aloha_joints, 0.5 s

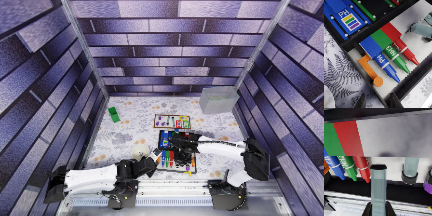R joints 60 90 59 -50 -14 72, 114 -28 75, -13 25 -96, -20 -95 -22, 16. L joints -74 42 19 -28 -18 -23, 115 107 75, 48 -49 -73, -71 -71 1, 31. Camera -143 68 886, 65 0 -76, 0 -100 0
[-1.289, 0.740, 0.326, -0.483, -0.318, -0.400, 0.32, 1.051, 1.565, 1.027, -0.875, -0.249, 1.249, 0.17]

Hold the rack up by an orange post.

[-1.271, 0.780, 0.315, -0.417, -0.309, -0.381, 0.32, 1.051, 1.565, 1.027, -0.875, -0.249, 1.249, 0.00]
